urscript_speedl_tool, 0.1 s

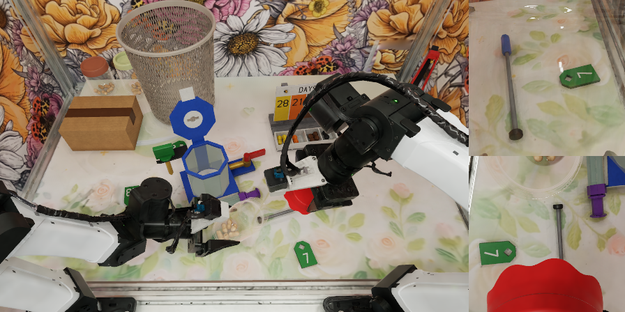R 121 508 297, -30 95 9, -22 -16 96, 67. L -27 622 281, 93 35 12, 7 15 -99, 71. Camera 721, -3 80 60, 100 3 0

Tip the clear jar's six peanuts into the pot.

speedl(in_tool([-0.113, 0.135, 0.149, 0.08, -0.31, 0.34]), a=5) # right
rq_move(86) # right
speedl(in_tool([0.002, -0.036, -0.005, 0.27, -0.04, -0.27]), a=5) # left
rq_move(75) # left
